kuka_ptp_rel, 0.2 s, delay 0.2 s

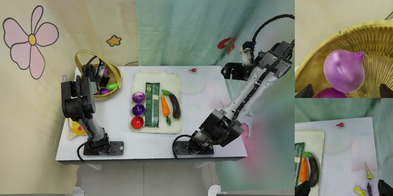R joints -44 77 98 -84 -29 -35, 251 -358 332, 61 7 -79, 0 -100 -9, 93. L joints 13 98 41 21 11 34, 429 293 79, 82 -1 -58, -27 -89 -36, 90. Camera -199 30 902, 49 -2 -87, -1 -100 2

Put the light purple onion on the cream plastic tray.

R: GRIP(93.2)
L: PTP_REL {A1 -0.38, A2 3.24, A3 2.30, A4 1.30, A5 -0.44, A6 -0.39}
L: GRIP(90.8)
